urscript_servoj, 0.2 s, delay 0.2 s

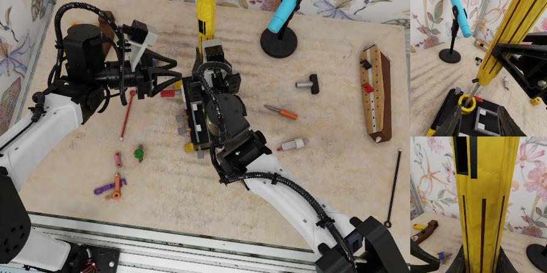R joints 43 113 75 36 26 1, 470 42 248, 95 31 -3, 31 -95 0, 30. L joints -5 106 70 6 61 4, 447 112 198, 34 -91 -25, -83 -41 37, 42. Camera 159 1 764, 25 4 -97, 13 -99 -1
servoj([0.7556, 1.9765, 1.3068, 0.6359, 0.4466, 0.0130]) # right
rq_move(172) # right
servoj([-0.0924, 1.8584, 1.2298, 0.1005, 1.0573, 0.0783]) # left
rq_move(139) # left

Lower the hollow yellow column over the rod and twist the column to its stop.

servoj([0.7603, 2.0597, 1.2394, 0.8082, 0.4546, 0.0131]) # right
rq_move(255) # right
rq_move(140) # left
